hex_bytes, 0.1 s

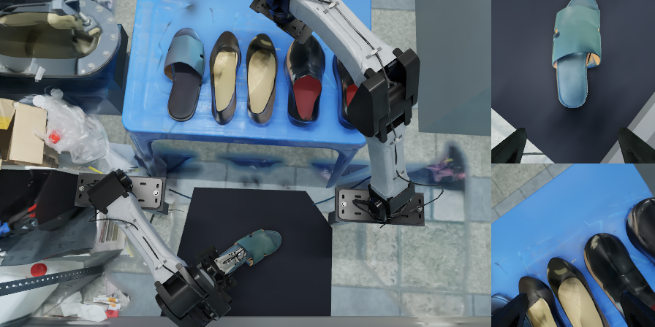R 93 797 488, 17 92 35, 81 7 -58, 92. L -74 1286 -70, 26 95 15, 55 -2 -84, 91. Camera 1455, 0 98 20, 100 0 0

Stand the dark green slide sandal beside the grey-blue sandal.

80080080080080080000080080886A7F0804804004
